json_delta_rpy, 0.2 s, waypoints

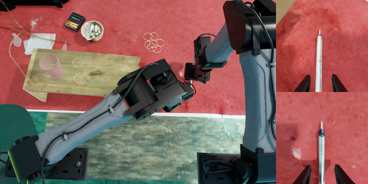R 370 -217 29, 16 -2 -99, -10 -99 0, 43. L 307 -24 16, 55 37 -75, 43 -90 -13, 39. Camera 35 1 848, 29 3 -96, 4 -100 -2

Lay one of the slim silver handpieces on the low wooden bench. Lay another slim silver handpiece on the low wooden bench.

{"right": {"position": {"x": -4.2, "y": -0.2, "z": -14.2}, "rotation": {"roll": 0.1, "pitch": 0.4, "yaw": -0.2}, "grip": 0.46}, "left": {"position": {"x": 0.6, "y": 10.7, "z": -4.2}, "rotation": {"roll": 2.0, "pitch": -0.4, "yaw": 0.0}}}
